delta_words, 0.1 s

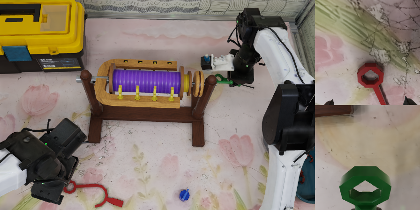R 263 787 462, -5 100 -1, 10 2 99, 14. L -206 777 149, -1 100 -2, 29 2 96, 61. Camera 843, 4 90 43, 100 -4 0

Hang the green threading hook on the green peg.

R left 6 up 24 near 1 tipaway 7 cw 2 tipleft 14 close 14 L right 0 close 1
